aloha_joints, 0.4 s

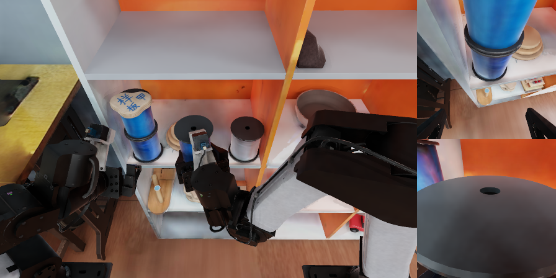R joints 68 112 36 62 49 9, 273 28 391, 94 30 -16, 31 -95 2, 75. L joints -35 40 13 -13 -18 -16, 232 212 381, 79 -17 -60, -19 -98 3, 94. Camera -93 -10 862, 65 2 -76, 1 -100 -1
[-0.604, 0.691, 0.235, -0.223, -0.314, -0.281, 0.99, 1.187, 1.955, 0.632, 1.075, 0.861, 0.164, 0.79]

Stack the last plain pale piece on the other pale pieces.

[-0.424, 0.600, 0.360, -0.489, -0.123, -0.131, 1.00, 1.010, 2.121, 0.787, 1.139, 0.597, 0.081, 0.36]
